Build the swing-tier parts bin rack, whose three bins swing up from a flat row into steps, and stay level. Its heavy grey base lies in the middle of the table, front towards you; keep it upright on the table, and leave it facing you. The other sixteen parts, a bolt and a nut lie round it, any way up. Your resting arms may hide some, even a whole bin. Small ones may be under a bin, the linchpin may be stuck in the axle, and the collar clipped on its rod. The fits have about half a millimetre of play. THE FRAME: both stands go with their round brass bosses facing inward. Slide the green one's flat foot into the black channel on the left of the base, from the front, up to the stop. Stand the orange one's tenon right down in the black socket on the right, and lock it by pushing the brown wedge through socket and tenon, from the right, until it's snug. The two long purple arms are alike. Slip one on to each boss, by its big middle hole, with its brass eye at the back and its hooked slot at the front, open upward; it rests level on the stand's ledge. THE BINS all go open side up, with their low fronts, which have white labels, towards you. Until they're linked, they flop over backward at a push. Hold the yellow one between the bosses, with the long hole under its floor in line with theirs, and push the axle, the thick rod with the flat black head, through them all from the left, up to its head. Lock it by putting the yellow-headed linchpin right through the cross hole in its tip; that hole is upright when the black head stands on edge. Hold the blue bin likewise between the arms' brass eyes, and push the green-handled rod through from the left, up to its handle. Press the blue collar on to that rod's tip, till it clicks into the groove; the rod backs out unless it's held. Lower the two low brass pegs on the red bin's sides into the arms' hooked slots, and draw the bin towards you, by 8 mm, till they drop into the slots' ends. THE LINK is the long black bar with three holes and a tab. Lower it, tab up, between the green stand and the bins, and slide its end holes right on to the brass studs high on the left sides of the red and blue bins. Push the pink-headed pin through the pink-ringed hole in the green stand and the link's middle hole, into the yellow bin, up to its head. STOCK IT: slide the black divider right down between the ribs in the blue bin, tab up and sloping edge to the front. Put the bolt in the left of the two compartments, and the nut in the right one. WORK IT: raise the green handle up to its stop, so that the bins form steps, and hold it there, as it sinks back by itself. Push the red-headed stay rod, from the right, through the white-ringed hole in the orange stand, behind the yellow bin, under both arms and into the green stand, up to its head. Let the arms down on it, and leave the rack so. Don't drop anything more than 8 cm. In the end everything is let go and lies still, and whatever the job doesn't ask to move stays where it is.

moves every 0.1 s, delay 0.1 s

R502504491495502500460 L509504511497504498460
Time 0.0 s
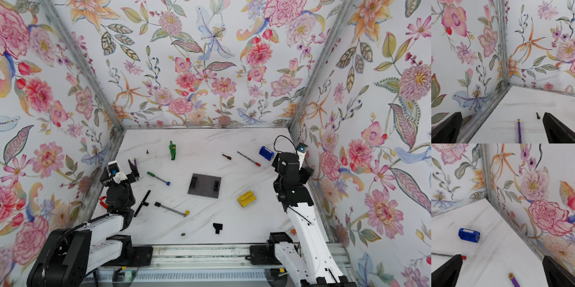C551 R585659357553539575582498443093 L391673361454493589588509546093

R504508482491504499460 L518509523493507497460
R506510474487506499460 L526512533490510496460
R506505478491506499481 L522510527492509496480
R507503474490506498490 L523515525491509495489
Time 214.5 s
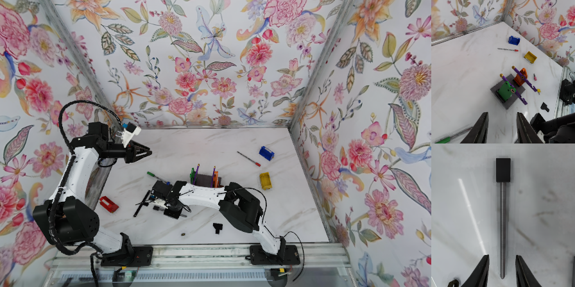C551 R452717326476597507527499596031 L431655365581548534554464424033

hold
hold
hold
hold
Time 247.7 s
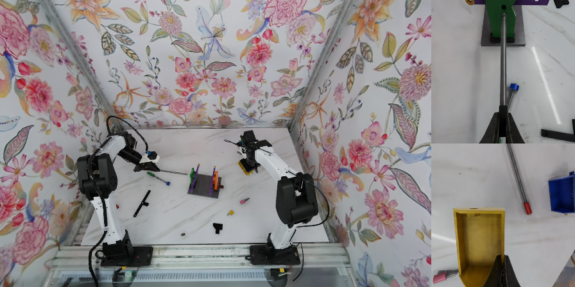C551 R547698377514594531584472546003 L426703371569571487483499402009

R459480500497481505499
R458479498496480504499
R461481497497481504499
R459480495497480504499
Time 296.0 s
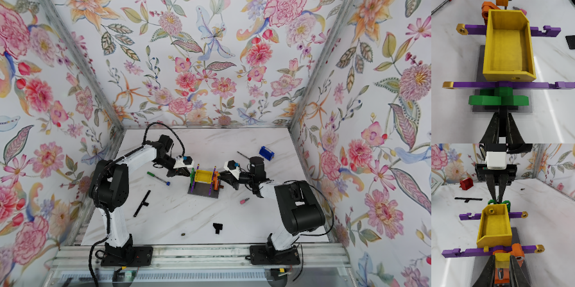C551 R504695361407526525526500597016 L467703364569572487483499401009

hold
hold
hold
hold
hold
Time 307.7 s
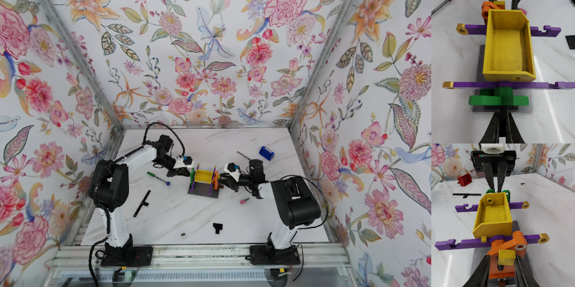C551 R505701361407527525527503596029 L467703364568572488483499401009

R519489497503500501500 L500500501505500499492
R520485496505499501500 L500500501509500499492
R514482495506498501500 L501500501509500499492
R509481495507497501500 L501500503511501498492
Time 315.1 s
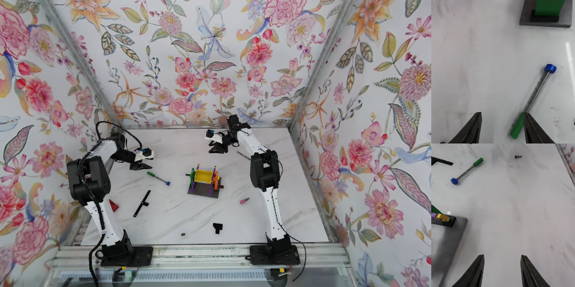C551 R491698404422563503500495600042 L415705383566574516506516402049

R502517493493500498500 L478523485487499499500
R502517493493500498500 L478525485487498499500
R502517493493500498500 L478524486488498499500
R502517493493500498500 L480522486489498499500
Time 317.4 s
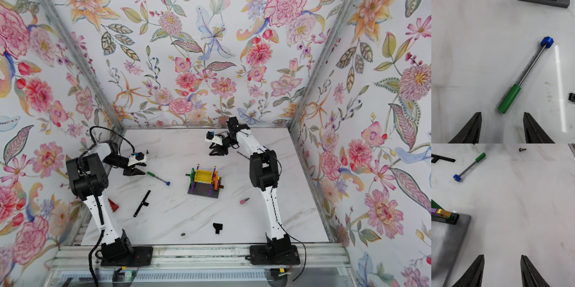C551 R492702403423564500500501600042 L404716379567574509511502401049

L500499497
L500499497
L500499498
L500499498
L500499498
L500499498
L500499498
hold
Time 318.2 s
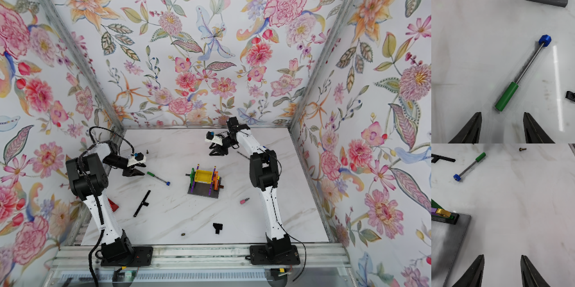C551 R492702402423564499500501600042 L403716378567574508511501401049

hold
hold
hold
hold
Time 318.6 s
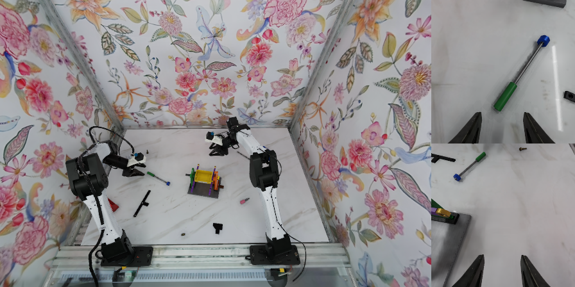C551 R492703402423564499500501600042 L403716378567574507511500401049

L505507501
L509512502500501500500
L511516503
L511518502
L513519501
L512517500
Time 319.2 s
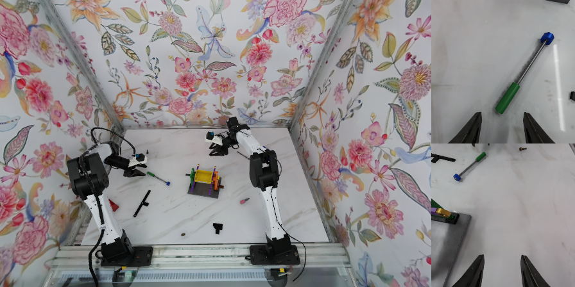C551 R492703402423564499500501600042 L404718379567574508510501401049

L509512501
L509512501
L509512501
L511514500
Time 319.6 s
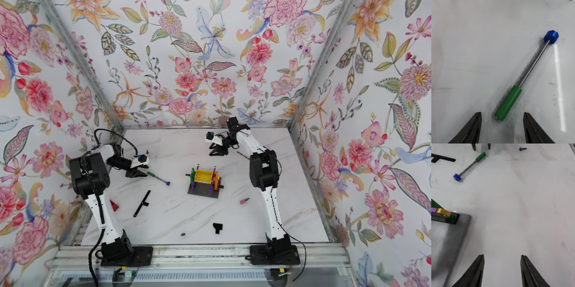C551 R492703402423564499500501600042 L405721379567574508510501401049

L511514499
L509511499
L507509499
L506507500
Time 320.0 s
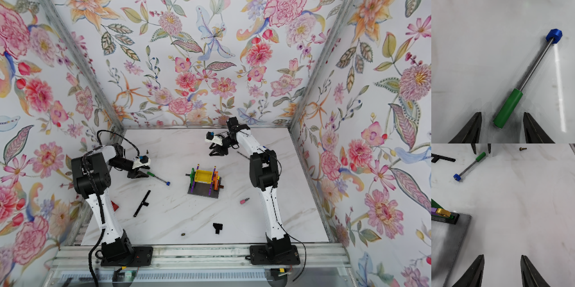C551 R492703402423564499500501600042 L407723379567574507510501400049

L506507499
L506507499
L506506499
L506506499
L506506499
L506506499
L506506499
L506505498
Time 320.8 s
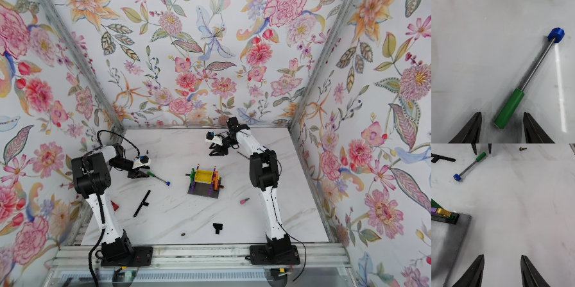C551 R492703402423564499500501600042 L407724379566574508510501401049

L505503499
L503501500
hold
hold
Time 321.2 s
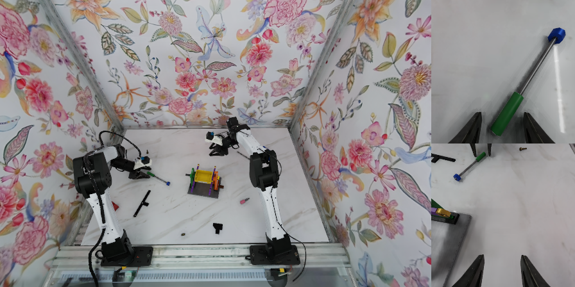C551 R492703402423564499500501600042 L408725379567574507510500401049

hold
hold
L501499500500501499460
L501499500500501499460
L501499500500501499470
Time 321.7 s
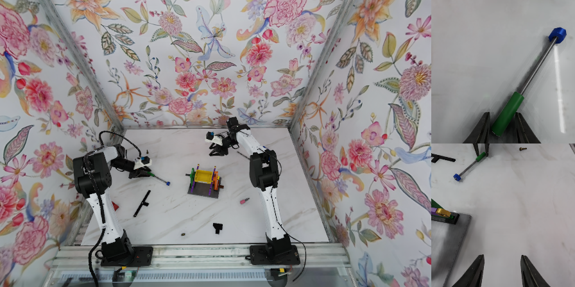C551 R492703402423564499500501600042 L408725379567574507510500401030

L500499501501500500488
L500499501501501500489
L500499501501501500489
hold
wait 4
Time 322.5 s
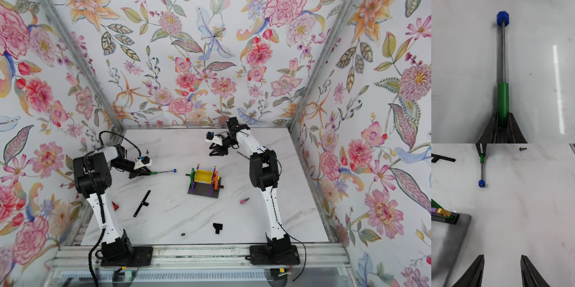C551 R492703402423564499500501600042 L408725379567574507511500401012

hold
hold
hold
L505486505
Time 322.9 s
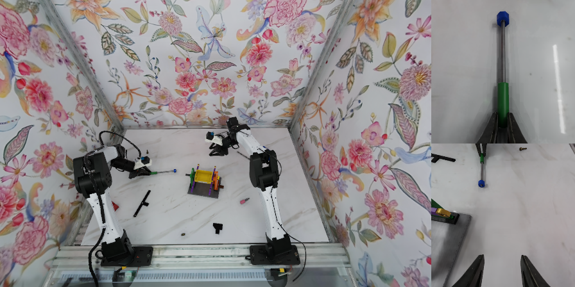C551 R492703402423564499500501600042 L408725379567574507510500400012

R500501500 L509472509
L511466511499500500490
L519469516498501500490
L526475519497501500490
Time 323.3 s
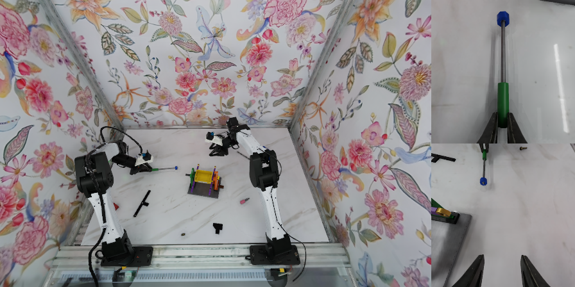C551 R492703402423564499500501600042 L411719383567574507507502400012

L530482520497501500490
L534490517495501500490
L534493516495500500490
L532492517496499500490
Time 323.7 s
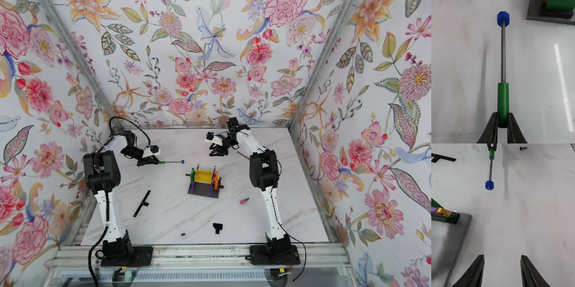C551 R492703402423564499500501600042 L420714390566575504502504400012

L534490517497499501490
L534490516497499501490
L532491514497499501490
L521494509497498500490
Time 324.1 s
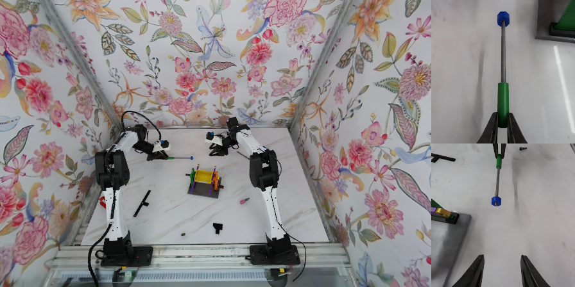C551 R492703402423564499500501600042 L432712396566575502498503400012

L517496505497497500490
L515497502497497500490
L515497504498497500490
L513496506
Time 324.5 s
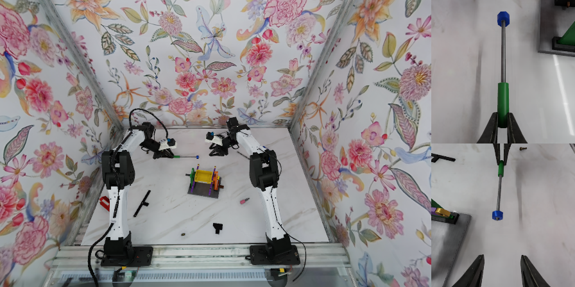C551 R492703402423564499500501600042 L440711398566575499497501400012

L513496506
L510496506
L508496507
L507496508502498500490
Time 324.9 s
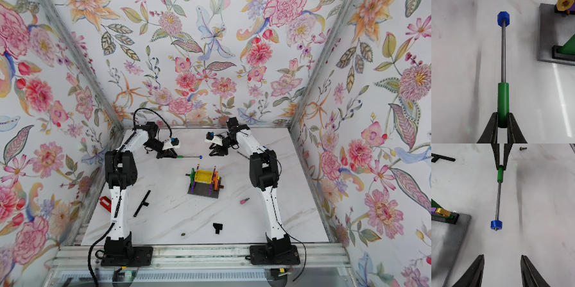C551 R492703402423564499500501600042 L445711398566575497497499400012

L508496508503498500490
L507497508502498500490
L505497507
L502497507
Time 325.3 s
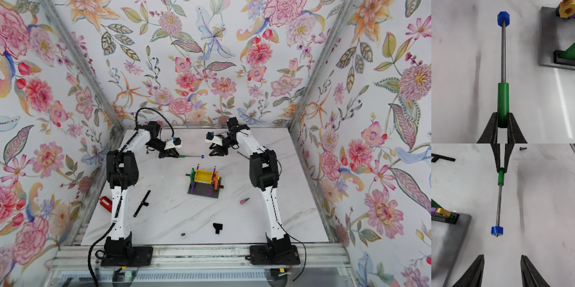C551 R492703402423564499500501600042 L447710398566575498497499400012

L499497507
L499497507502498501490
L499497506
L499497505
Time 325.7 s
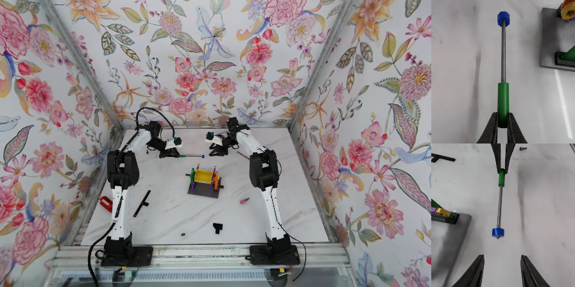C551 R492703402423564499500501600042 L448710399566575498497500400012

L499498505
L499498505
L499498505
L499498505
L498498505
L499498505
L499498504
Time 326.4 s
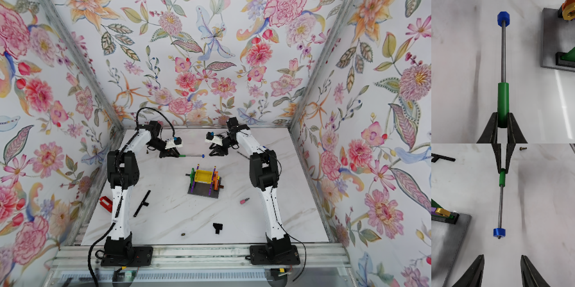C551 R492703402423564499500501600042 L448710399566575498498499400012

L499498504
L499497503
L499497503
L499497503
L499498503
L499498503
L499498503
L499497503
L499497503
L499498503
L499498503
L499498503
L499498503
L499498503
L499498503
L499498503
L499498503
L499498502
L499498502
L499498502
R496504500499500500500 L499498502
R491508500498500500500 L499498502
R486512500497499500500 L499498502
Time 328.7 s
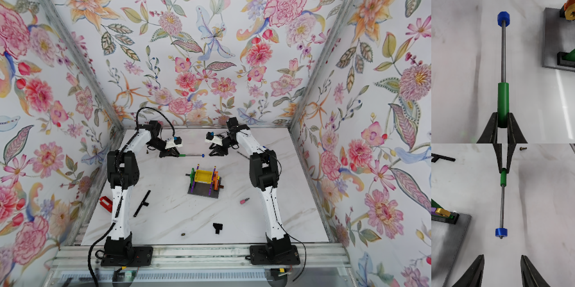C551 R492703402423564499500501600042 L448710400566575499498500400012

R484515500496500500500 L499498502
R484516501497500501500 L499498502
R486513502 L499498501
R489510504 L500498501
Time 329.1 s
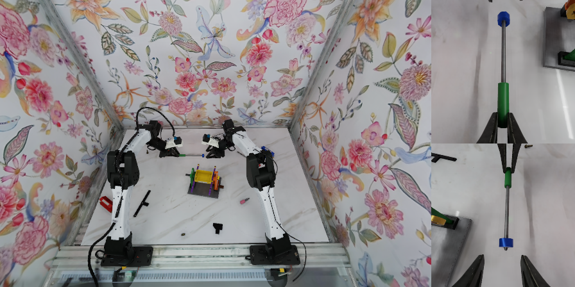C551 R487707401424564496498504600042 L448710400566575499499500400012

R493509504 L500498501
R494510503 L500498501
R493511502 L500498500
R492512501 L500498500
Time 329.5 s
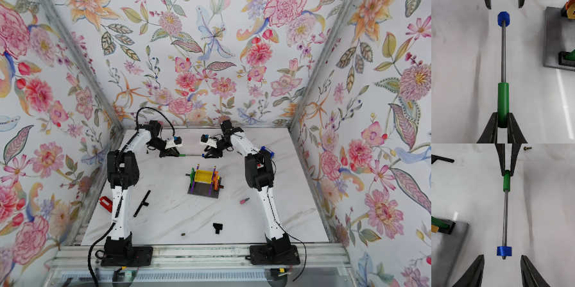C551 R485707402423564497498503600042 L448710400565576499499500400012

R491513501 L500498500
R493514501 L500498500
R496512501
R498510502 L500498500
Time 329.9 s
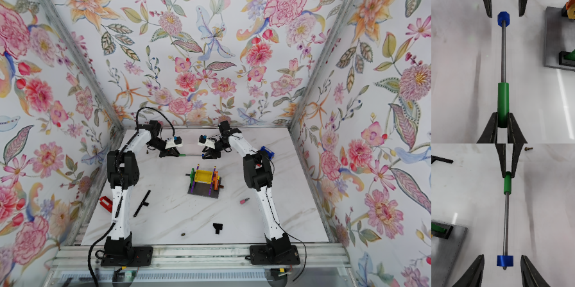C551 R482709401423563497498503600042 L448710400565576500499501400012

R500508502
R500507502 L500498500
R500507501
R500508501
R500508501
R500508501
R500507501
R500507501
R500507501
R500507501
R500507501
R500507501
R500507501
R500507501
R500507501
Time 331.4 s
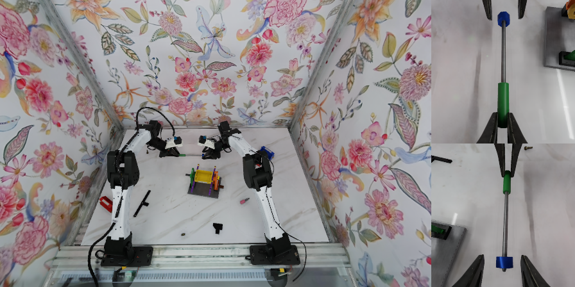C551 R482710402423563497498503600042 L448710400565576500499501400012

R500505501
hold
hold
hold
